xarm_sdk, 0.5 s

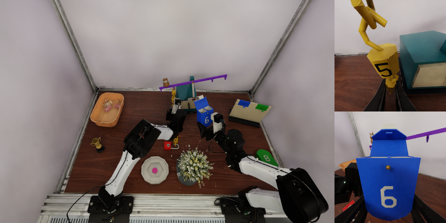R 345 -140 196, 88 47 -11, 47 -88 0, 70. L 526 15 80, 97 12 -21, 8 -98 -16, 18. Camera -147 63 894, 62 -1 -79, 0 -100 2
right.set_servo_cartesian([345.4, -139.9, 195.6, 179.0, -83.9, 28.9])
right.set_gripper_position(637)
left.set_servo_cartesian([526.2, 15.3, 79.9, -143.9, -74.6, -30.2])
left.set_gripper_position(161)

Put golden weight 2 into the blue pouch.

right.set_servo_cartesian([345.6, -140.1, 195.7, 179.2, -84.0, 28.7])
right.set_gripper_position(542)
left.set_servo_cartesian([525.5, 19.5, 89.4, -129.0, -71.2, -43.9])
left.set_gripper_position(96)
